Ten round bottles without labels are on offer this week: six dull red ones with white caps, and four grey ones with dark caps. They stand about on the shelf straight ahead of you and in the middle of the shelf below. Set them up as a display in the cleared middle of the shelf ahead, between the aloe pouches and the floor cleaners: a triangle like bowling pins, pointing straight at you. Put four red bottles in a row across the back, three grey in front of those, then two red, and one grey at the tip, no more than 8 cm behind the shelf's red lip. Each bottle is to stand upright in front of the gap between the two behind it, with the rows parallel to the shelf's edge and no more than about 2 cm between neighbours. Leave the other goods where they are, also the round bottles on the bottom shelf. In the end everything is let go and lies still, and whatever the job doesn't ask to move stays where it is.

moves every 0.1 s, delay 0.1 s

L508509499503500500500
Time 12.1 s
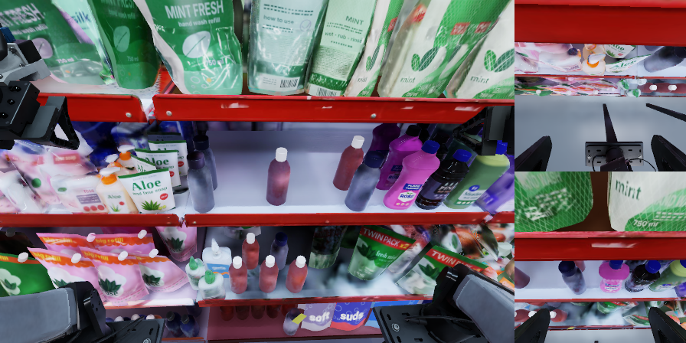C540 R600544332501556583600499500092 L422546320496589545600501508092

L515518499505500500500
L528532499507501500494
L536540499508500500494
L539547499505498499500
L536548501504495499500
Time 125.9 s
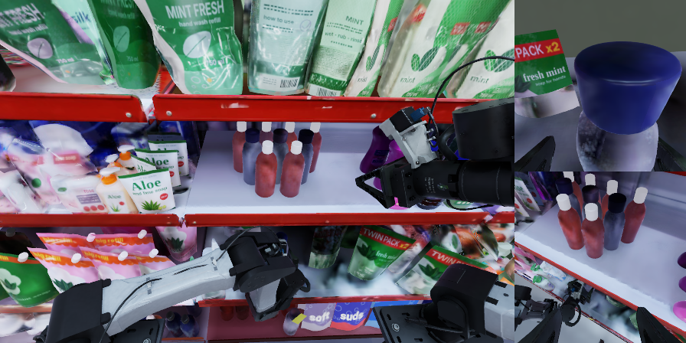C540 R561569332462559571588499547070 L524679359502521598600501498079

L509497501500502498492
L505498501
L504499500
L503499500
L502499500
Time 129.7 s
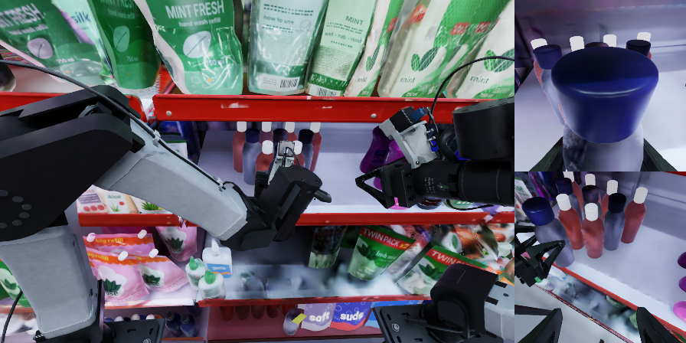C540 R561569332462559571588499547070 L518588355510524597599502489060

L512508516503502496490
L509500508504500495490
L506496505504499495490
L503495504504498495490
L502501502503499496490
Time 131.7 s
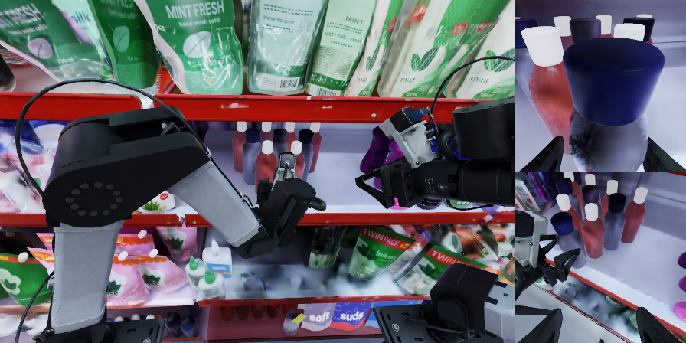C540 R561569332462559571588499547070 L521597355512521597599501487070

L491487451
L490476450
L490468454500498497500
L490465467501497495500
L492466476502497493500
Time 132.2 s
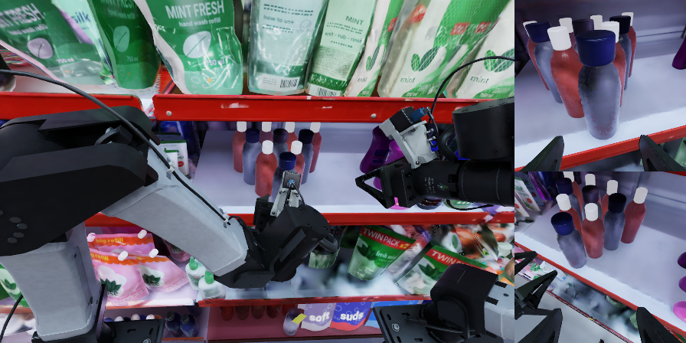C540 R561569332462559571588499547070 L519590336514523596599503485070

L494478487501497495500
L496487493501498496500
L499490497501499496500
L501491497500500497500
L501491497
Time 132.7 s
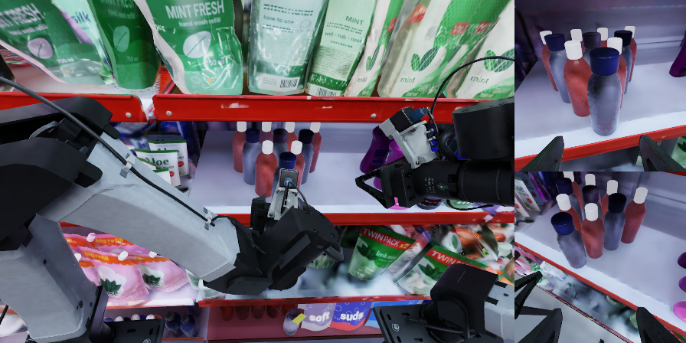C540 R561569332462559571588499547070 L518587334512521597599501488070

L501491497
L502491498
L502494498
L502497499
L502498500
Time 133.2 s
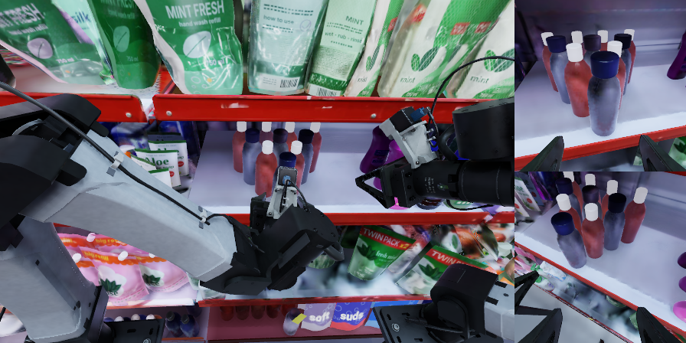C540 R561569332462559571588499547070 L517586333512521597599500487070

L502497500
L501498500
hold
hold
hold
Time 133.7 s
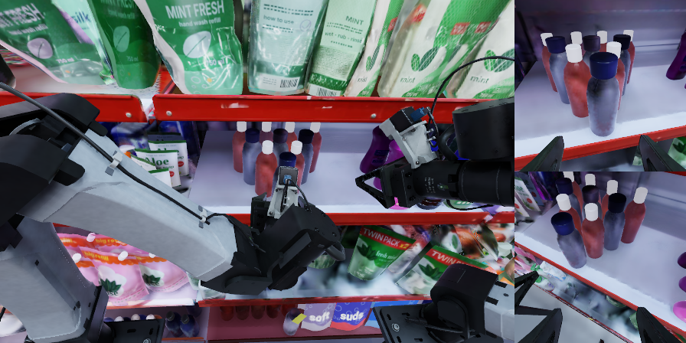C540 R561569332462559571588499547070 L518585333512521597599499487070

hold
hold
hold
hold
hold
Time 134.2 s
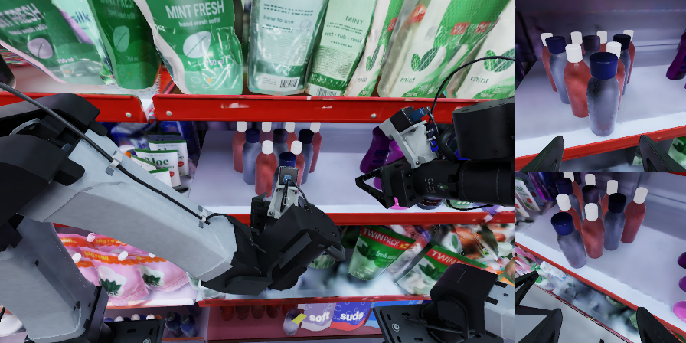C540 R561569332462559571588499547070 L518585333512521597599499487070

hold
hold
hold
hold
hold
